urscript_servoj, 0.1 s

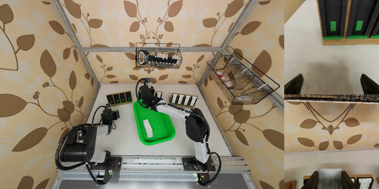R joints 46 121 98 3 49 15, 496 24 235, 97 -7 -23, -8 -100 -1, 38. L joints 1 87 22 31 -10 -7, 361 340 43, 80 19 -56, 22 -97 -2, 94. Camera -47 61 792, 63 1 -77, 1 -100 -1
servoj([0.8000, 2.1138, 1.7145, 0.0604, 0.8487, 0.2678]) # right
rq_move(153) # right
servoj([0.0121, 1.5255, 0.3788, 0.5461, -0.1784, -0.1173]) # left
rq_move(0) # left

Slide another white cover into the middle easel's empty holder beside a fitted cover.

servoj([0.7524, 2.2251, 1.6990, 0.5088, 0.8146, 0.0106]) # right
rq_move(164) # right
